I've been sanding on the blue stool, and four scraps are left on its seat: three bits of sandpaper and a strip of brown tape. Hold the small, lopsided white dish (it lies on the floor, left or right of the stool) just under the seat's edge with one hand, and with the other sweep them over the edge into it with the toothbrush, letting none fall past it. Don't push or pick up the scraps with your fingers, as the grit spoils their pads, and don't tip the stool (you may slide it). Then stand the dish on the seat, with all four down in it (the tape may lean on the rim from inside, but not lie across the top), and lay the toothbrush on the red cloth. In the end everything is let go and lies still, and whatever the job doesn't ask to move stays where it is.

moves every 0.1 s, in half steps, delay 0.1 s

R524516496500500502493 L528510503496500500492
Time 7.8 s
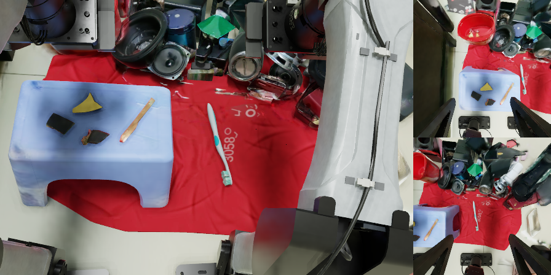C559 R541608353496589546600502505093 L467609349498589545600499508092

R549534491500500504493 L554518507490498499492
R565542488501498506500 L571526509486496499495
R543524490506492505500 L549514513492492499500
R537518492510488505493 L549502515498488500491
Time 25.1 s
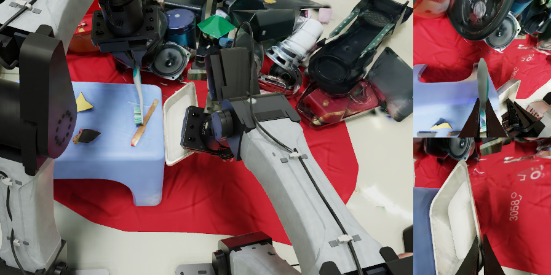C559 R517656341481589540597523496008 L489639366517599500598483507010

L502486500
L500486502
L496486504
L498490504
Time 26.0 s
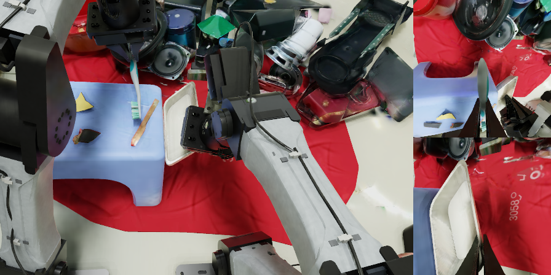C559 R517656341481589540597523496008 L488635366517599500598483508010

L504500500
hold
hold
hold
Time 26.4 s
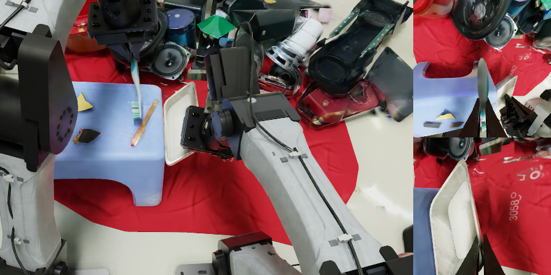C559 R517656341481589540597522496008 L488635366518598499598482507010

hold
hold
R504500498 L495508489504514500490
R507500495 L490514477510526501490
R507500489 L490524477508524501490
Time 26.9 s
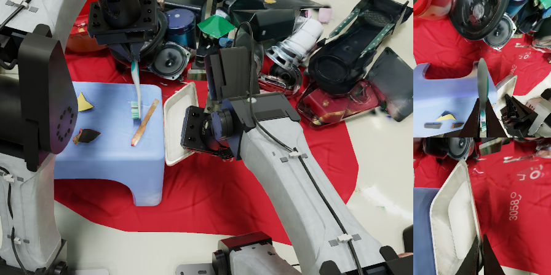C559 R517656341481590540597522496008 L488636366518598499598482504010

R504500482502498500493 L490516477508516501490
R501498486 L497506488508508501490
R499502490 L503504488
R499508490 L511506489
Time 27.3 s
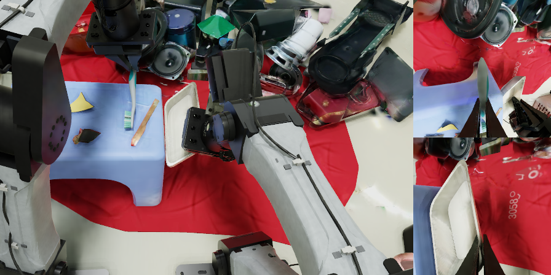C559 R517655340481589541597523496008 L488640364519598500598481496010

R501510490 L517506492
R501510490 L533506491
R501510490 L545506492
R501510490 L549506497
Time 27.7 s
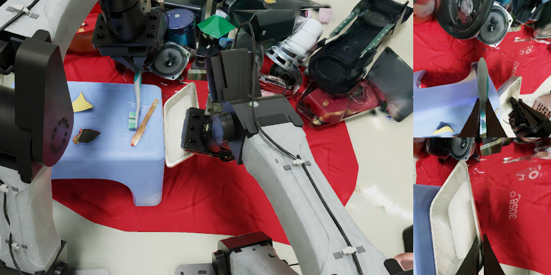C559 R517655340481589541597522497008 L492640363519598500598481492010

R503510492 L548506503500494504490
R503512490 L549504509502494502490
R501512492 L550504507502494502490
R500508496 L544502504502494504491
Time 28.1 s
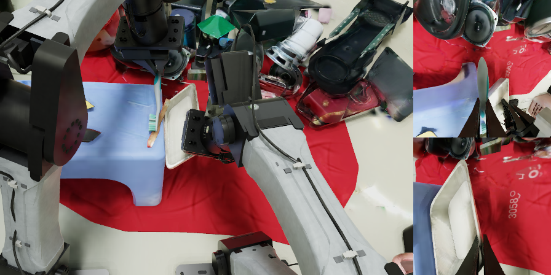C559 R517656339481589541597522497008 L501640363519598499598481492010

L540500506502492504490
L506478505502488504490
L472456503504484504490
L469460507506488503490
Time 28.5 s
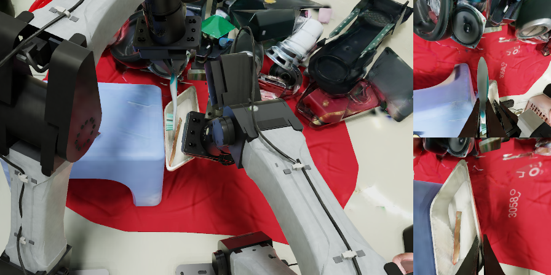C559 R517656339481589541598522497008 L505639363519598498598481493010

L454470514510486503490
L447478509508486503490
L441478506508486503490
L454480499508490503490
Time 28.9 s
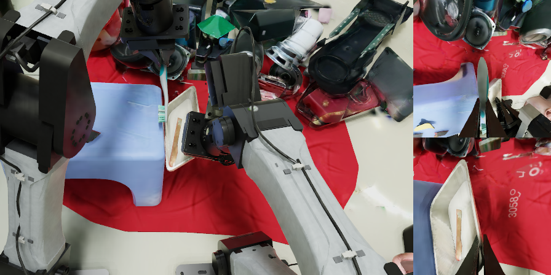C559 R517656339481589541598522497008 L498636366519598501598481501010

L461480492508494505490
L465484490508496505490
L463486490508494505490
L463486492508494505490
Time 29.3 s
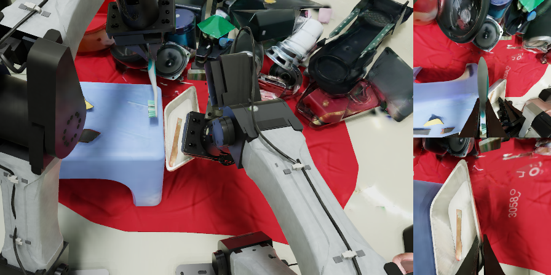C559 R517656339481589541598522497008 L494635366519598502598481504010

L466486495508496505490
L470486495508496505490
L470488495508496505491
L471488493508496503491
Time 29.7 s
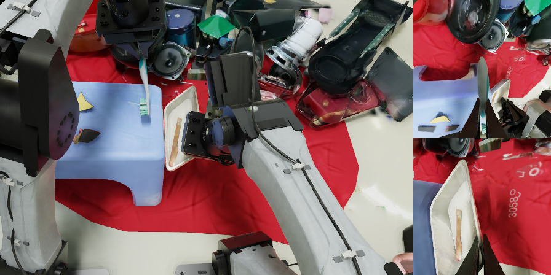C559 R517656339481589541598522497008 L491634367519598504598481506010

L477488494506496503490
L483488492506498503490
L489488493506500505490
L489488491506500505491
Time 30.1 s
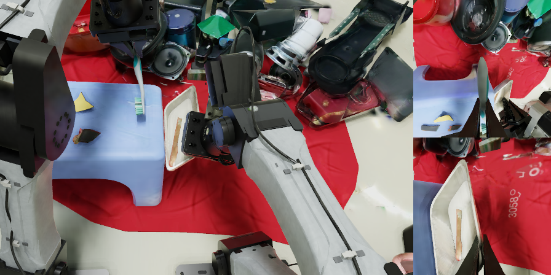C559 R517656339481589541598522497008 L489634367519598504598481507010

L489488493506500503490
L489488493506500503491
L491492493
L492496495
L494500499
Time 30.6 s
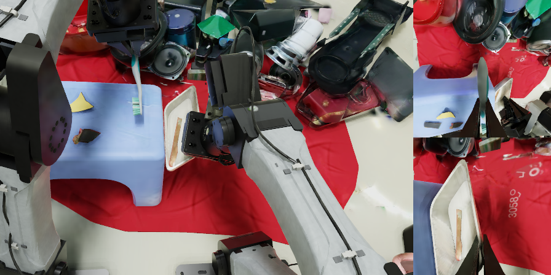C559 R517656339481589541598522497008 L488632366518598507598482506010

L498502502
hold
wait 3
L471504505500508500490
L443504510500516500491
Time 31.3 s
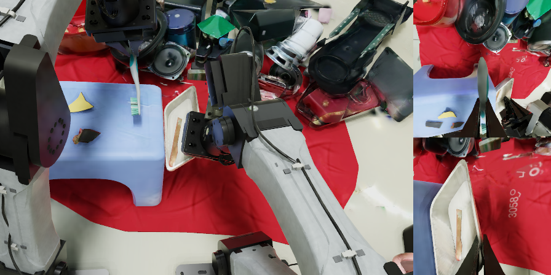C559 R517656339481589541598522497008 L487632366517598507598482505010

L424504515500524500491
L422504512500530500491
L428504515500536498490
L434504519500536496491
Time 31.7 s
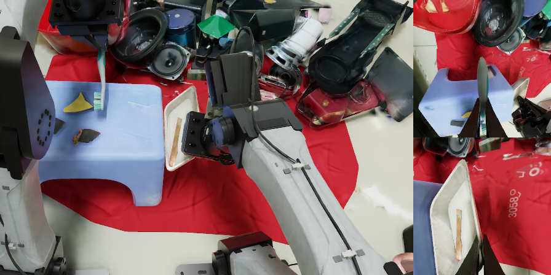C559 R517656339481589541598522497008 L471632368516599506599484497010

L445514523500534496491
L456526522501530494491
L480534516499522494490
L497540514499516494490
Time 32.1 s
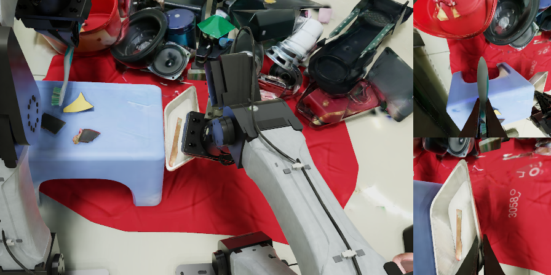C559 R517656339481589541598522497008 L462634370516599506598485486010

L514542505497510494490
L520536498493506493490
L529520495495504493491
L537510496497502494490
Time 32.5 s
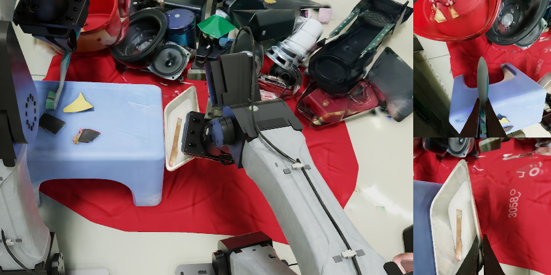C559 R517656339481589541598522497008 L461639371516599505597485482010

L547508493499500494491
L557506490499498494490
L550502487499482494490
L540500486499466494490
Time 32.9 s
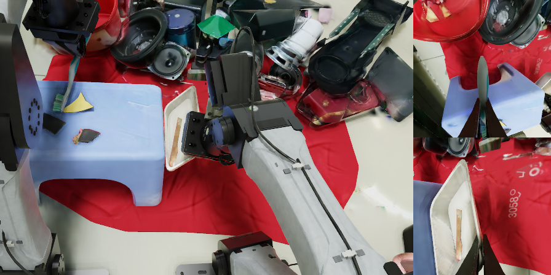C559 R517656339481589541598522497008 L465640370516599505597485481010

L530498485497454494490
L528498485497448494490
L541500490496452496490
L555498493496458496490
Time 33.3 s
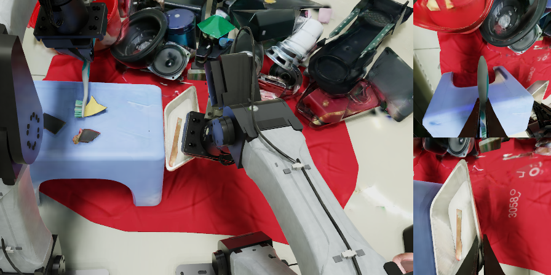C559 R517656339481589541598522497008 L469640368516598509599483502010

L570500499496472498490
L574500501498480498490
L578500506498486498490
L577500510498490500490
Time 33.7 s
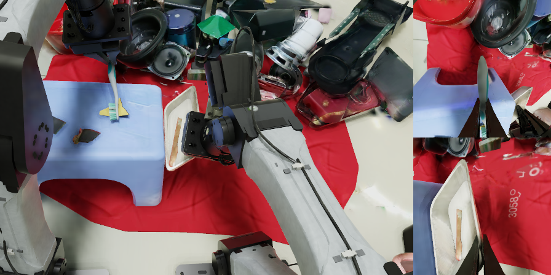C559 R517656339481589541598522497008 L481640367517598509598482510010

L577500516498490500491
L576502520498492500490
L576506520498492500490
L579506518498492500490
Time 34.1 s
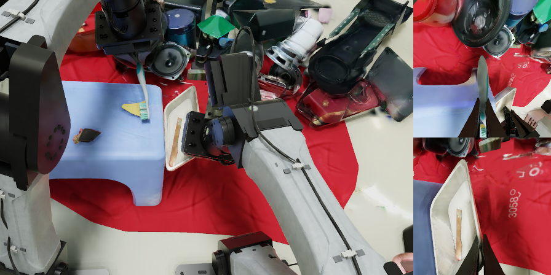C559 R517656339481589541598522497008 L493639368517598510598482511010

L543484510498492500491
L504460504498492500490
L476460498500500500491
L470474501502506500491
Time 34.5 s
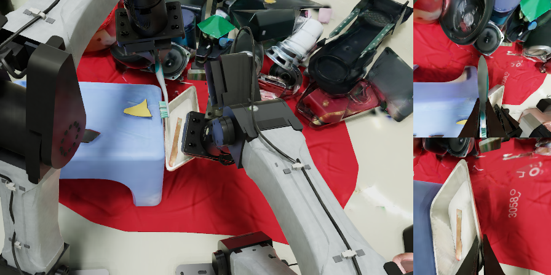C559 R517656339481589541598522497008 L497635368517598510598482512010

L468486495502512500491
L483486492502512500491
L485484486502514498491
L487488485500512498491
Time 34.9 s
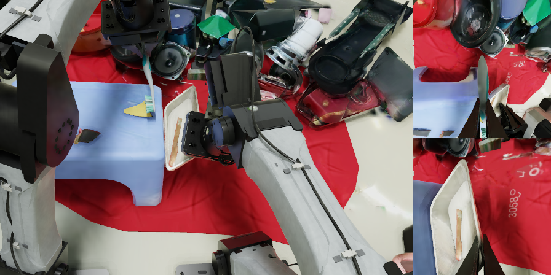C559 R517656339481589541598522497008 L492634368516598510598483508010

L485492484498512498491
L485494484498510498491
L488494483498510498491
L488492483498510498491
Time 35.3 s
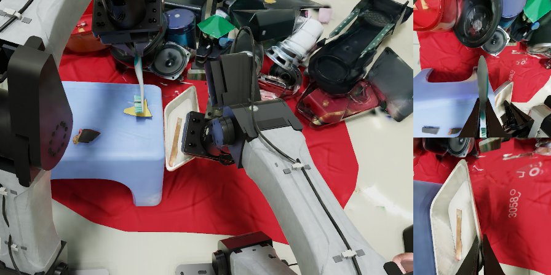C559 R517656339481589541598522497008 L489633367516598510599484504010

L494492483498510498491
L497492486498508496491
L503496488498506496491
L505496490
